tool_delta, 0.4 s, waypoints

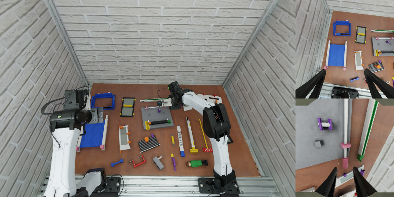R 177 839 612, -6 91 40, -13 -41 90, 37. L -268 606 372, -7 83 55, 99 0 13, 88. Camera 897, 1 78 62, 100 -1 0

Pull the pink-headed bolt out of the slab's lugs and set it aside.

R500500524498500500499 L500500500500500500500
